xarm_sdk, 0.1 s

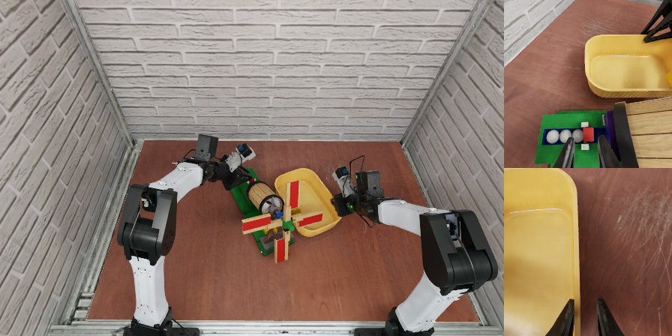R 416 -221 63, 60 27 -76, 37 -93 -4, 24. L 467 84 135, 33 -75 -58, -91 -41 0, 21. Camera -131 70 901, 63 0 -77, 0 -100 0
right.set_servo_cartesian([415.7, -220.9, 62.6, -176.8, -40.7, 19.4])
right.set_gripper_position(216)
left.set_servo_cartesian([466.7, 83.9, 134.7, 179.9, -54.6, -66.0])
left.set_gripper_position(190)

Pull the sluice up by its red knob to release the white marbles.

right.set_servo_cartesian([405.5, -219.3, 81.1, -173.1, -39.9, 17.0])
right.set_gripper_position(233)
left.set_servo_cartesian([469.3, 73.6, 117.6, 178.9, -54.2, -64.5])
left.set_gripper_position(180)
